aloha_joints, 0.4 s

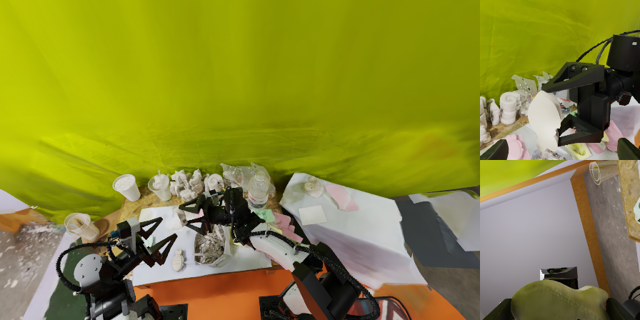R joints 36 82 43 30 -48 102, 250 102 251, 11 99 -10, -32 -6 -95, 71. L joints 28 22 19 6 76 -16, 199 151 275, 67 -74 1, -72 -65 23, 87. Camera -55 -58 862, 65 -4 -76, -7 -100 -1
[0.496, 0.386, 0.337, 0.099, 1.322, -0.284, 0.93, 0.625, 1.428, 0.755, 0.523, -0.832, 1.772, 0.76]

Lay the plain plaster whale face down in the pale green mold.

[0.494, 0.386, 0.334, 0.099, 1.317, -0.285, 0.92, 0.630, 1.413, 0.733, 0.583, -0.872, 1.790, 0.69]
